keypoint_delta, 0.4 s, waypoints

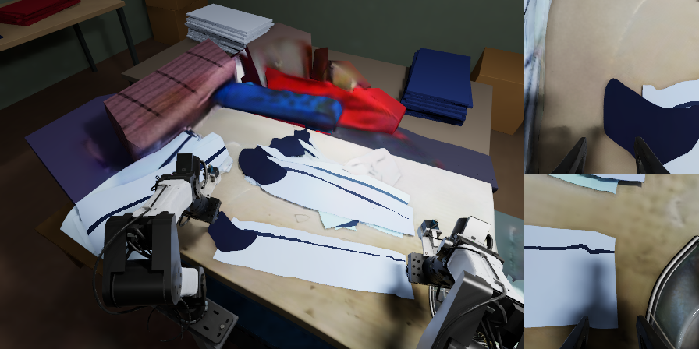R 390 709 346, 5 93 37, 99 2 -17, 45. L -154 701 524, 14 91 39, 94 -1 -33, 45. Camera 775, 0 72 70, 100 0 0

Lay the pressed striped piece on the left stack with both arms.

R497555511509498506500497507 L497557500494500501503500497
